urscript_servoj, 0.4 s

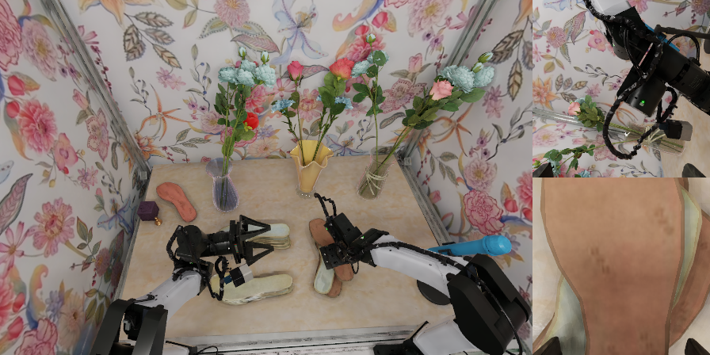R joints 32 89 50 -32 9 17, 288 -153 50, 36 3 -93, 23 -97 6, 79. L joints -15 81 31 65 74 64, 244 73 264, 2 -100 7, -18 -7 -98, 81. Camera -80 79 883, 65 -2 -76, -5 -100 -2
servoj([0.5550, 1.5560, 0.8668, -0.5528, 0.1590, 0.2949]) # right
rq_move(41) # right
servoj([-0.2537, 1.4106, 0.5407, 1.1288, 1.2921, 1.1222]) # left
rq_move(34) # left

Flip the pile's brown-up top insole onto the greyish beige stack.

servoj([0.5530, 1.5587, 0.8672, -0.5426, 0.1556, 0.2784]) # right
rq_move(40) # right
rq_move(32) # left
